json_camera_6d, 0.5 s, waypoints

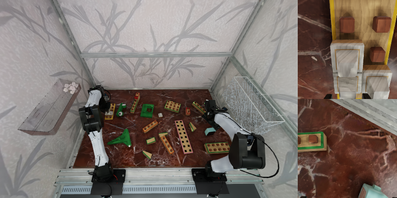R 461 162 872, 50 31 81, 51 65 -56, 84. L -351 104 996, 0 64 77, 100 -1 1, 29. Camera 886, -1 -64 -77
{"right": {"position": [0.461, 0.162, 0.872], "rotation": [0.702, -0.693, -0.164, 0.510, 0.650, -0.563], "gripper": 0.084}, "left": {"position": [-0.351, 0.104, 0.996], "rotation": [-0.017, -0.767, 0.641, 1.000, -0.014, 0.009], "gripper": 0.029}}

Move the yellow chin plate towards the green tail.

{"right": {"position": [0.461, 0.162, 0.872], "rotation": [0.703, -0.692, -0.165, 0.510, 0.651, -0.561], "gripper": 0.083}, "left": {"position": [-0.343, 0.063, 0.994], "rotation": [-0.022, -0.860, 0.509, 1.000, -0.014, 0.019], "gripper": 0.078}}
